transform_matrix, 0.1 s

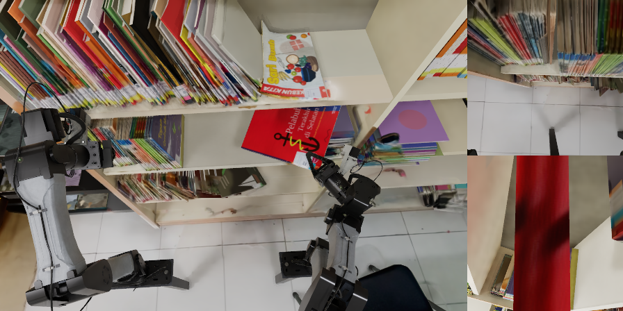R 277 -271 226, 85 52 1, 20 -31 -93, 19. L 275 327 315, 51 1 -86, 2 -100 0, 92. Camera -90 -32 962, 46 -1 -89, -6 -100 -2
right matrix: 0.484 0.200 0.852 0.277 -0.792 -0.314 0.524 -0.271 0.373 -0.928 0.006 0.226; gripper: 0.019
left matrix: 0.861 0.020 0.509 0.275 0.019 -1.000 0.007 0.327 0.509 0.003 -0.861 0.315; gripper: 0.092

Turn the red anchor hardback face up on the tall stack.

right matrix: 0.456 0.064 0.888 0.295 -0.877 -0.138 0.461 -0.294 0.152 -0.988 -0.007 0.195; gripper: 0.000
left matrix: 0.860 0.020 0.510 0.275 0.019 -1.000 0.007 0.327 0.510 0.003 -0.860 0.315
